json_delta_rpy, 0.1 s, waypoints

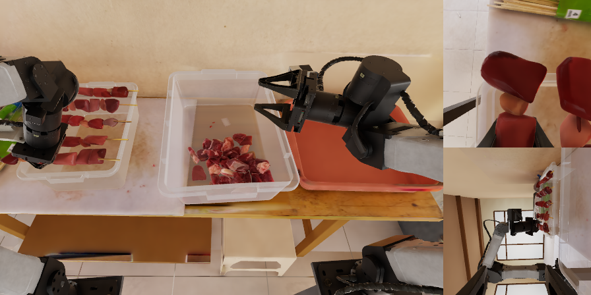R 295 -97 269, 34 94 -1, -1 0 -100, 60. L 271 391 124, 0 50 -86, 100 -2 -1, 30. Camera -59 11 570, 61 -5 -79, -7 -100 2

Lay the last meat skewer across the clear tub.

{"right": {"position": {"x": 0.9, "y": 0.2, "z": 0.3}, "rotation": {"roll": -0.4, "pitch": 0.3, "yaw": 0.3}}, "left": {"position": {"x": 0.1, "y": -2.3, "z": -2.1}, "rotation": {"roll": 0.3, "pitch": -0.4, "yaw": -0.9}, "grip": 0.46}}
